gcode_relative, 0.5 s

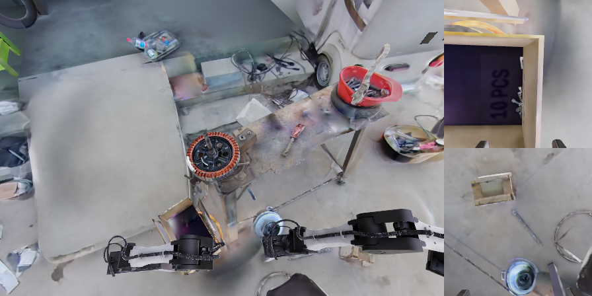R -102 -742 692, -6 -25 -97, -84 54 -9, 65. L 16 59 342, 18 -30 -94, -86 -51 0, 43. Camera -96 -50 1529, 52 -3 -86, -9 -100 -2

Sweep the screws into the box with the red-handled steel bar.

T1 G91 G1 X0.0 Y0.0 Z0.0 A0.0 B0.0 C0.0 S66.2
T2 G91 G1 X-0.2 Y-0.1 Z-0.4 A0.0 B0.0 C0.0 S44.4
